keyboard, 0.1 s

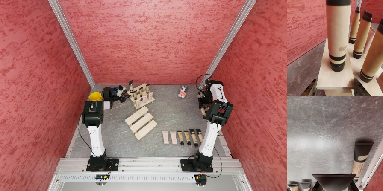R 496 808 525, -1 99 -15, 100 2 3, 35. L -128 776 646, 82 20 54, 55 1 -83, 51. Camera 894, 1 78 63, 100 -1 0

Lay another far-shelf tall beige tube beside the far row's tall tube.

R> d1 f7 s1 k1 x10 L> x8
